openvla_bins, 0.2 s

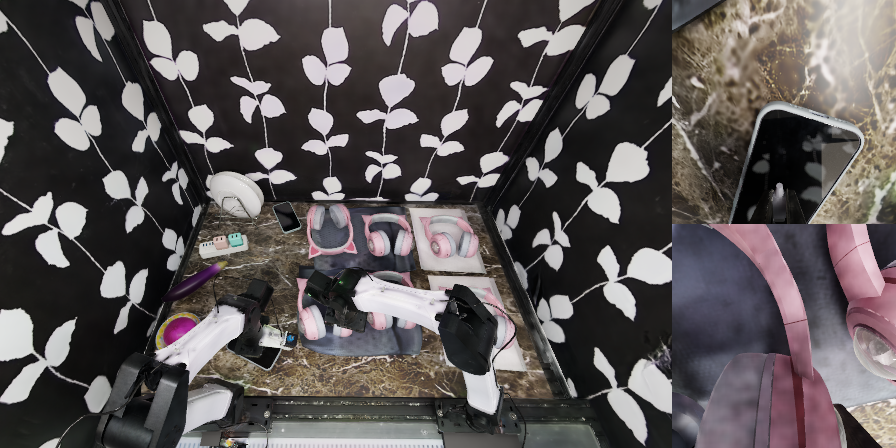R 31 274 841, 4 53 85, 97 18 -16, 58. L -216 335 834, -3 62 79, -12 78 -62, 10. Camera 897, 2 -64 -77

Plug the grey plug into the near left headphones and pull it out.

128 127 128 128 127 128 48 128 128 128 128 128 128 0
